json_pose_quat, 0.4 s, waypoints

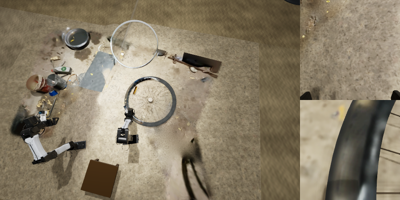R 327 -317 14, 57 23 -79, 37 -93 0, 29. L 278 353 314, 48 1 -88, 1 -100 0, 95. Camera 63 -556 1414, 25 -3 -97, -12 -99 0
{"right": {"position": [0.327, -0.317, 0.014], "rotation": [0.061, -0.928, -0.179, -0.321], "gripper": 0.029}, "left": {"position": [0.278, 0.353, 0.314], "rotation": [0.004, -0.969, -0.005, -0.248], "gripper": 0.095}}

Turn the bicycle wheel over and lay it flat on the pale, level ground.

{"right": {"position": [0.326, -0.318, 0.024], "rotation": [0.070, -0.933, -0.176, -0.306], "gripper": 0.000}, "left": {"gripper": 0.066}}
